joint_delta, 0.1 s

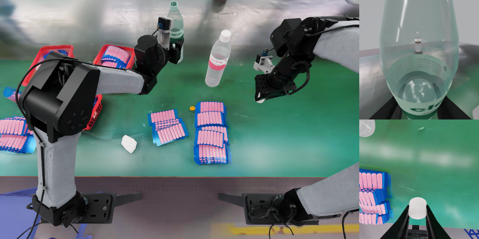R joints 4 106 84 -67 0 -3, 344 -286 101, 2 -1 -100, 13 -99 1, 30. L joints -27 135 84 48 -1 1, 581 15 145, 89 -44 -6, -45 -90 -2, 53. Camera 58 -6 553, 41 1 -91, 0 -100 -1

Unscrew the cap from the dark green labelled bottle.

R492540465561501527470 L502537513488504489459
